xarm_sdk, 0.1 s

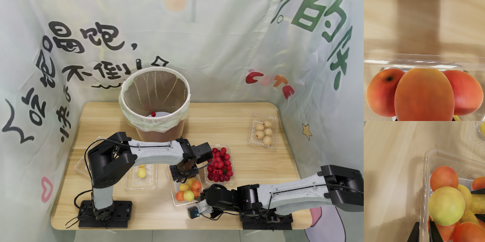R 38 -48 37, 19 61 -77, 86 27 43, 13. L 134 7 28, 0 -1 -100, 31 -95 1, 34. Camera -152 21 898, 54 0 -84, 1 -100 1
right.set_servo_cartesian([37.9, -47.9, 36.7, 150.6, -28.5, 122.5])
right.set_gripper_position(114)
left.set_servo_cartesian([134.1, 7.5, 28.5, 179.7, 0.4, 17.9])
left.set_gripper_position(305)

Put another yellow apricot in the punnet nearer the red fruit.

right.set_servo_cartesian([38.3, -45.9, 37.9, 150.4, -28.4, 122.7])
right.set_gripper_position(87)
left.set_servo_cartesian([132.2, 7.8, 33.3, 180.3, 0.6, 17.9])
left.set_gripper_position(263)
